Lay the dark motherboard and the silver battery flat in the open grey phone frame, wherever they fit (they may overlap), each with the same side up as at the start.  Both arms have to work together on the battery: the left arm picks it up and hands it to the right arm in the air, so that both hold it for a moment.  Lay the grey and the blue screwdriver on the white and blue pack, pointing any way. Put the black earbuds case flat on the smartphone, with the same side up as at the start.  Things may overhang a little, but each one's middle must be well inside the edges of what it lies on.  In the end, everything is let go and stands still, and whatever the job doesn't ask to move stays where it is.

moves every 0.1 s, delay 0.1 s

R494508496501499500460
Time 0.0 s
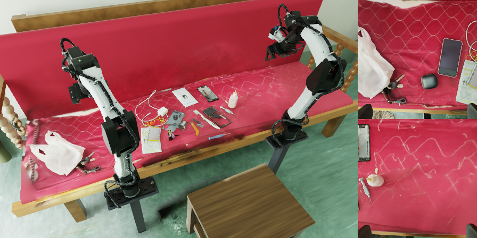C544 R617660521480588543592502540094 L411658437479587545592501539094

R488517492501497500460
R483525485502496501460
R480523482505496502478
R480520482507496503488
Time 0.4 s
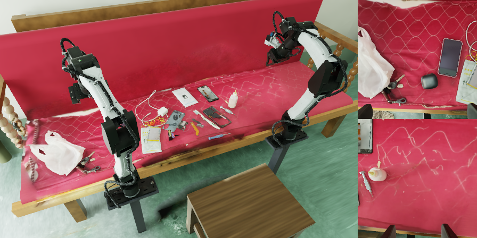C544 R613668517479590538590502544040 L411658437479587545592501539094

R479520484508496503500
R479521487508497503500
R478522488508497504500
R478522489508497504500
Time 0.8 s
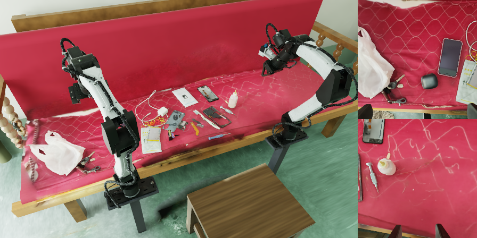C544 R607678509474588539585502552034 L411658437479587545592501539094

R478521490508497504500
R476522492507497505500
R475522494507498505500
R474523496507498505500
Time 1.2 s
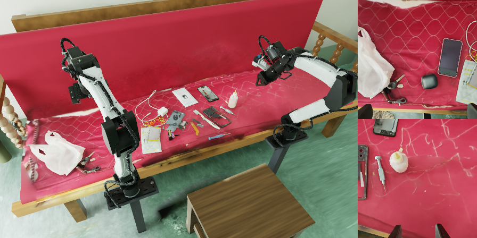C544 R599688503470587539581501559034 L411658437479587545592501539094

R473522497508498505500
R473522500508498506500
R472521502508498507500
R471520504508498507500
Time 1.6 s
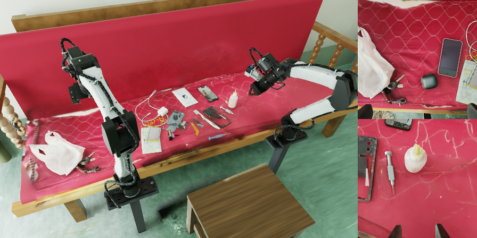C544 R592699499467586539576501565034 L411658437479587545592501539094

R468521505508497507500
R467523506507497507500
R467525507506497507500
R476513508506499506500
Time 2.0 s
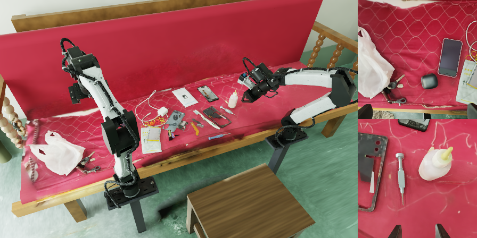C544 R584709498462584539571500570034 L411658437479587545592501539094

R476510509506499507500
R477508510506499507500
R478513507505498505500
R484509505504499504500
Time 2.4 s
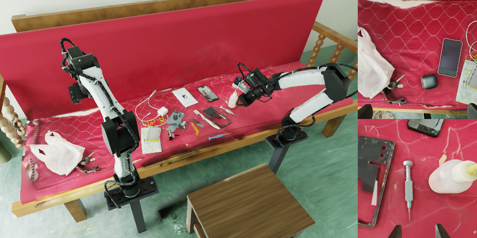C544 R578715499458582540569500572034 L411658437479587545592501539094

R486506506504499505500
R488505506504499505500
R489508505503499504500
R490507503502498503500
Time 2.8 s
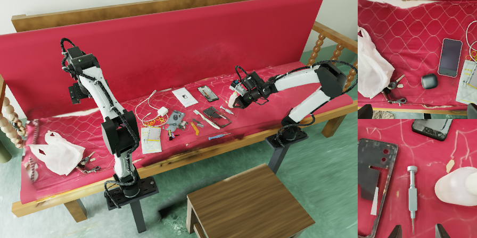C544 R574719500456580541568500573034 L411658437479587545592501539094

R490505503503498503500
R490505502503497503500
R491506500502497503500
R491506500502496502500
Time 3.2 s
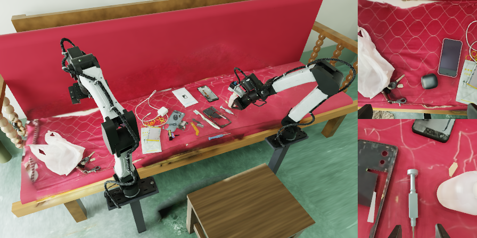C544 R573722501455579541568500574034 L411658437479587545592501539094

R492503499502497502500
R493501499502497502500
R495500498501498502500
R496500498
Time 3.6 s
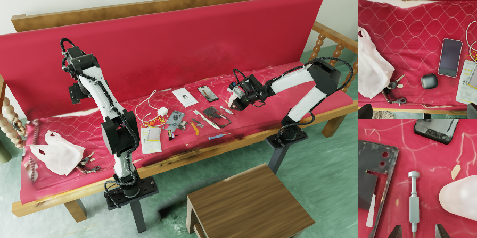C544 R572723502454578542567500574034 L411658437479587545592501539094

R496501498
R497501498
R497501498
R498501498
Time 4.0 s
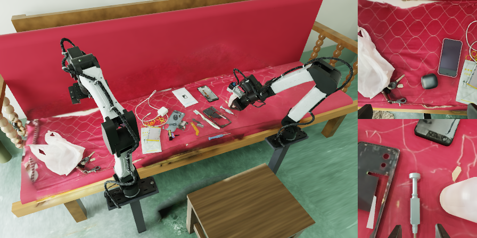C544 R571723502453578542567500575034 L411658437479587545592501540094

R498500499
hold
hold
hold
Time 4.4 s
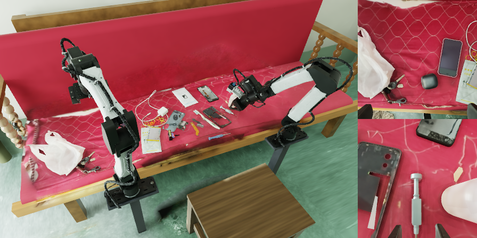C544 R571723501452577542566500575034 L411658437479587545592501540094

R494505503
R489509506
R489508506
R490504507
R490500507503501503500
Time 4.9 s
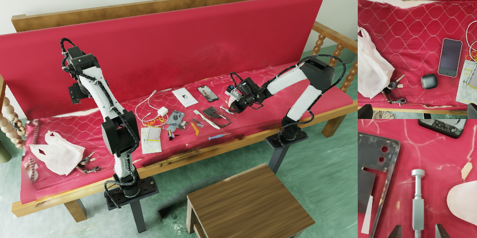C544 R570728501454580540566500575034 L411658437479587545592501540094

R492502506502501503500
R494505505
R497503504
R499505503
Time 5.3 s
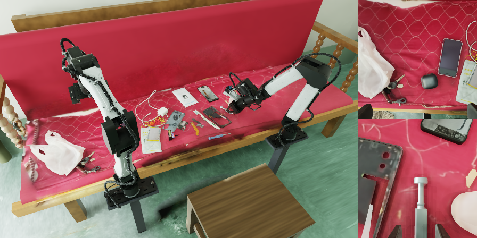C544 R568729503453578540565500576034 L411658437479587545592501540094

R500505503
R500507503
R500506502
R500502502
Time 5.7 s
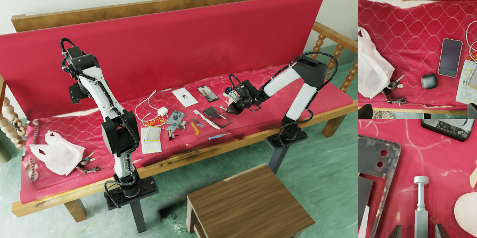C544 R568732503453578541565500576034 L411658437479587545592501540094

R500500503
R500499502
hold
hold
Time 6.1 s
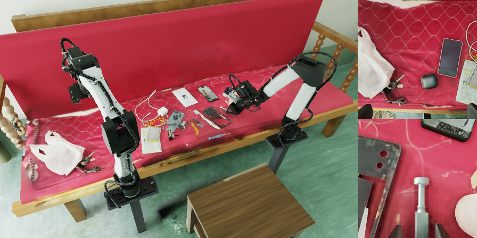C544 R567732503452578541565500576034 L411658437479587545592501540094

hold
hold
R501500501500502500475
R500500501500501500475
R500500501500501500488
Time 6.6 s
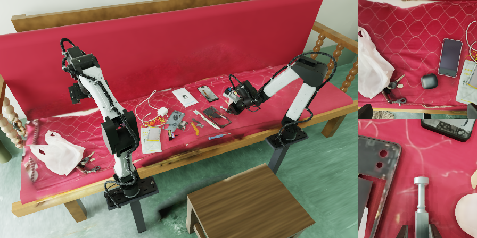C544 R567732503452578541565500576017 L411658437479587545592501540094

hold
hold
hold
R500493501500501500505
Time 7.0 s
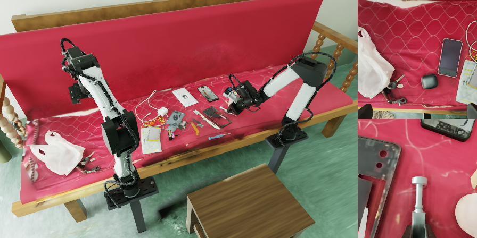C544 R567732503452578541566501575012 L411658437479587545592501540094

R500485501
R500475501
R500465501
R498460503
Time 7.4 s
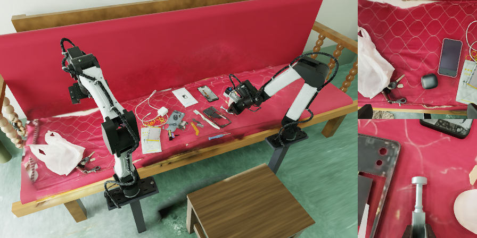C544 R568730502453578540566501575012 L411658437479587545592501540094

R498463503
R500476501
R502485500
R501488500
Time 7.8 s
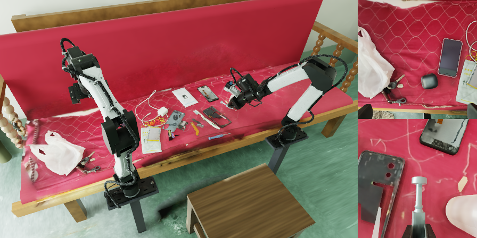C544 R567723503452578541566501575012 L411658437479587545592501540094

R499487502
R497485503
R496484504502500502500
R496485504502500502500
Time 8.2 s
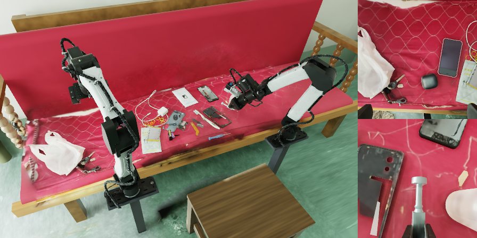C544 R568723502454579540566501575012 L411658437479587545592501540094

R497490503
R500497501
hold
hold
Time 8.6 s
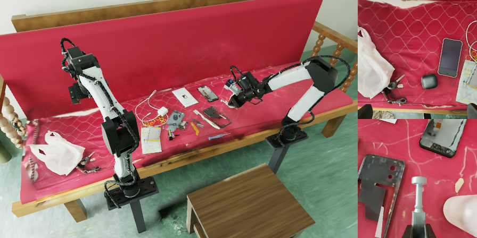C544 R567719503452578541566501575012 L411658437479587545592501540094

hold
hold
R491494501501502500500
R482488502501504500500
R470486505501506500500
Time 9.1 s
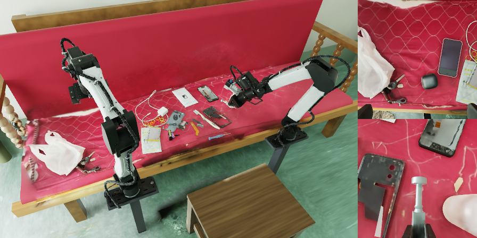C544 R566718503453578542566500575012 L411658437479587545592501540094

R465492507499508499500
R466503510498509498500
R467507511497510497500
R467508514498510497500
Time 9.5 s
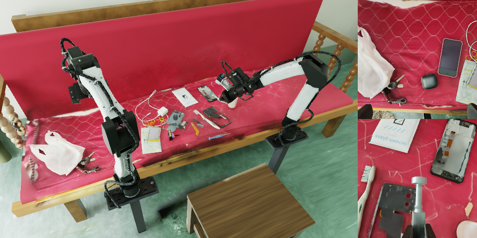C544 R553712505453576545570500572012 L411658437479587545592501540094

R466507515498510498500
R467508517498509498500
R469511518498509497500
R469514520498508496500
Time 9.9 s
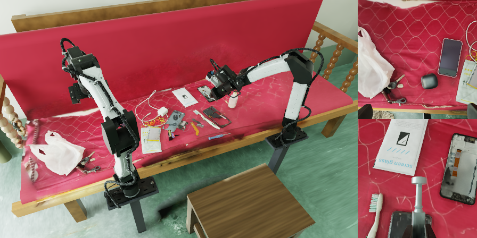C544 R540711511456576548575501566012 L411658437479587545592501540094

R470515520498508496500
R472518522498508496500
R473519522498508496500
R475522524498508496500
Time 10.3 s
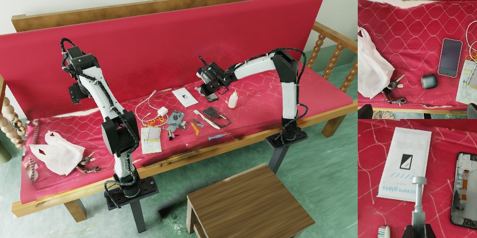C544 R528710519459575551579502561012 L411658437479587545592501540094

R476524526498508496500
R479528529498508495500
R481530530498509495500
R492528522498507495500
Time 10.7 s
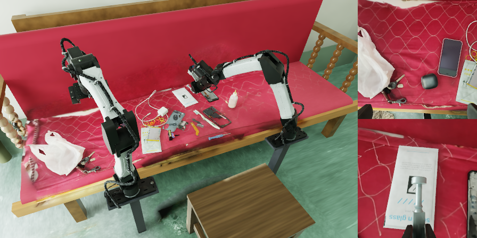C544 R516712526461575553582502557012 L411658437479587545592501540094

R498531521498507495500
R501533520497507495500
R496534522498507495500
R500532517498506495500
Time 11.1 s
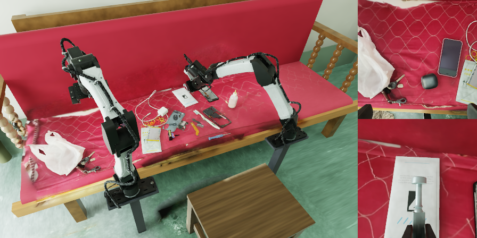C544 R512715532464575555585502553012 L411658437479587545592501540094

R505533511498505495500
R507532507498504495500
R506532507498504496500
R506533507498504496500
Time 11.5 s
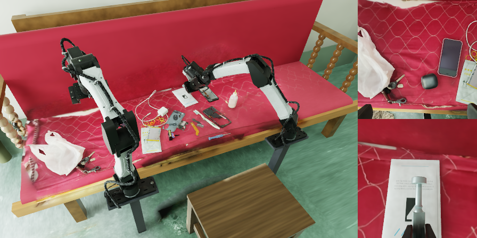C544 R511719534466576555586501551012 L411658437479587545592501540094

R505532508499504497500
R504529509499504498500
R504529509500503498500
R503528509500503499500
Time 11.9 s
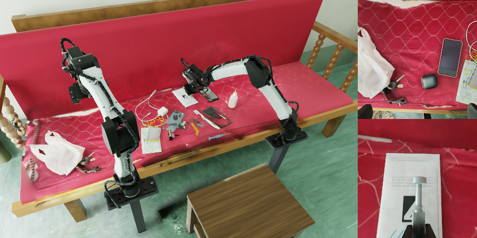C544 R511723534468577555587500550012 L411658437479587545592501540094

R503525508500503499500
R504524508500503498500
R505524507499503498500
R505524507499503498500
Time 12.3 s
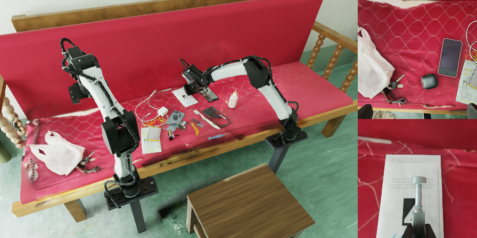C544 R511723535468577555587501550012 L411658437479587545592501540094

R505523506499503498500
R505523506499503498500
R505520505499502498500
R503512503
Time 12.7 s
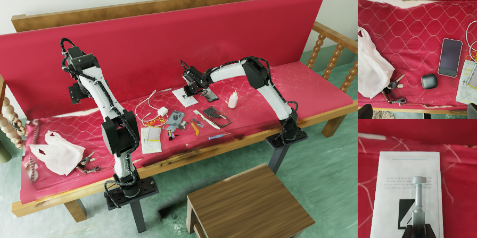C544 R511727536470578555588500548012 L411658437479587545592501540094

R501504502
hold
hold
R501502499
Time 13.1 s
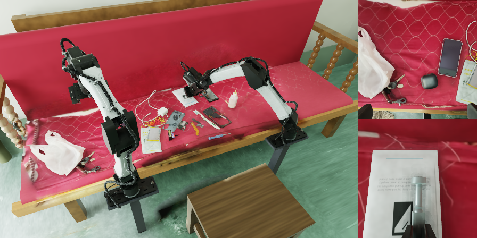C544 R512729537470577556588500548012 L411658437479587545592501540094

R502502498
R502502498
R501502498
R501502498
R501501499
R501501499
hold
R501504499
R501507499
R500506499
R499503500
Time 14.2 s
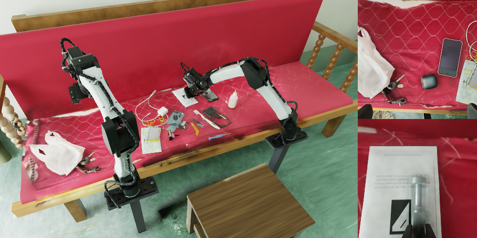C544 R512730537471578555588499548012 L411658437479587545592501540094

R499503500500500500514
R499503500500500500511
R499503500500500500506
R499503499
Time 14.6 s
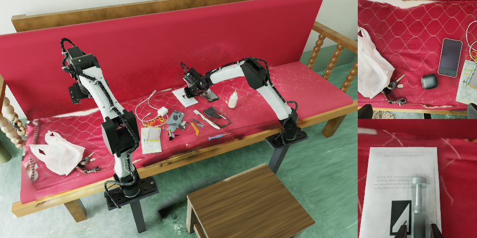C544 R512730537470578556588500547024 L411658437479587545592501540094

R499503499
R500503500
R501498499
R502493497
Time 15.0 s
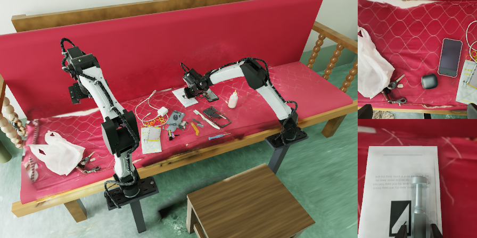C544 R512731537471578556588499547023 L411658437479587545592501540094

R503482493
R505472491
R507465487500494500500
R508459482500488501500
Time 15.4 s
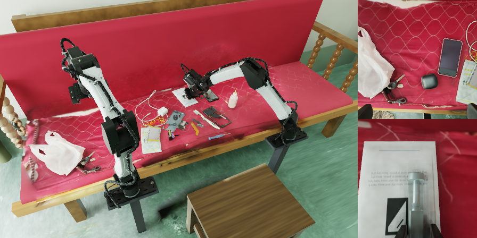C544 R514732536472579555588499547023 L411658437479587545592501540094

R511455471500481502510
R509454464501475503510
R507457459501473505506
R503460457501472506500
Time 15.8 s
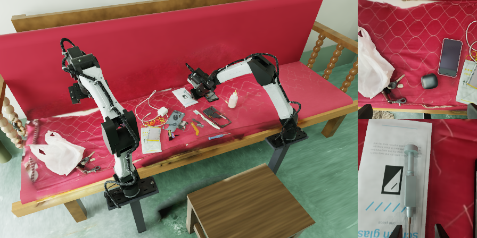C544 R522728528469581550582496557032 L411658437479587545592501540094

R501463455501472507500
R501465454501472507500
R502466454501473507500
R503466454501474507500
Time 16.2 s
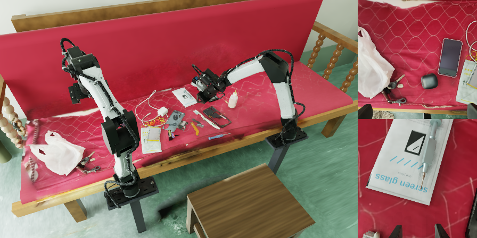C544 R528724516460582540568497574033 L411658437479587545592501540094

R503468453501474507500
R505470452501474507500
R506472451500474507500
R507474452500474507500
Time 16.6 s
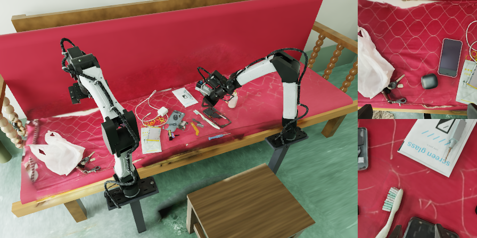C544 R533722504453582531552497586033 L411658437479587545592501540094

R507475451500474507500
R507477451500474507500
R508478450500474507500
R509480450500474507500
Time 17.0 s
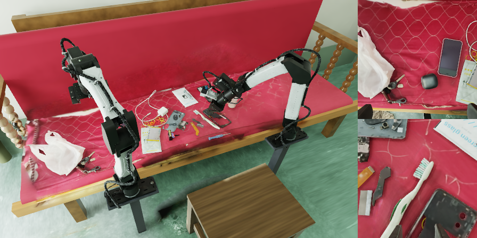C544 R539721491447583520534499594033 L411658437479587545592501540094

R510481450500474506500
R511482450499474506500
R512485450499474506500
R514489450498473505500
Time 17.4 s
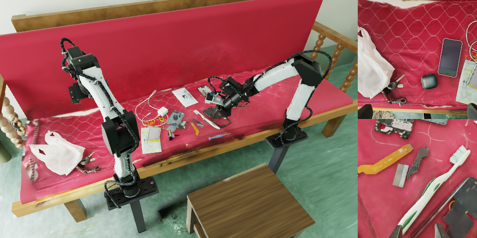C544 R544720478444582509514499599033 L411658437479587545592501540094

R509489461498479505500
R508490464498480505500
R508491466498480504500
R509492465498480504500
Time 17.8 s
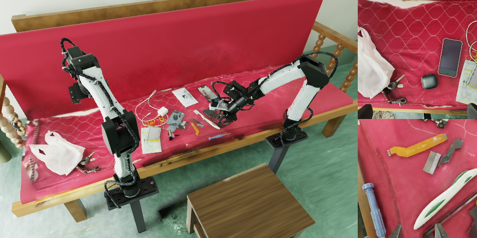C544 R548721468443582499498499600033 L411658437479587545592501540094

R506490472498483505500
R505492476498485505500
R503494479498485505500
R502494479498485505500
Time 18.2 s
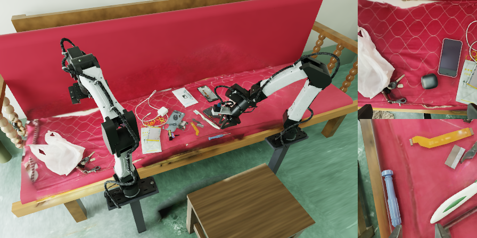C544 R551723463445583493487500599033 L411658437479587545592501540094

R500493480498486506500
R499493481498486506500
R499494481497487506500
R498494482497487506500
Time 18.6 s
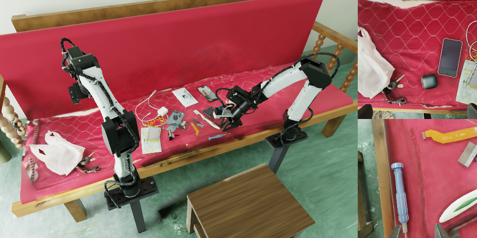C544 R552725461445583489480500598033 L411658437479587545592501540094

R499495482497488505500
R498494484497489504500
R498493486497491504500
R498493487497492504500
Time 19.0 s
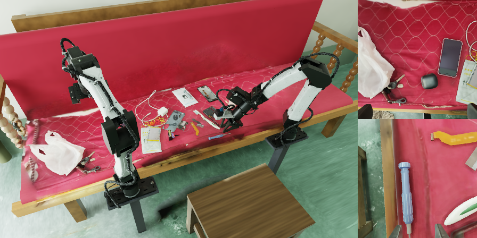C544 R553726459445582486475499597033 L411658437479587545592501540094

R498492487497493504500
R498493487497493504500
R499493488497493503500
R499493489497494503500
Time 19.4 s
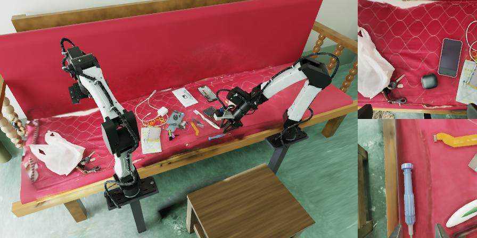C544 R552726458444582485473500596033 L411658437479587545592501540094

R499493493498496503500
R499494495499498502500
R499495498
R499496500
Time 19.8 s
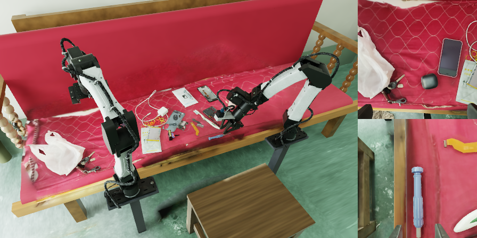C544 R552725456444580480469501595033 L411658437479587545592501540094

R500498501
hold
hold
hold
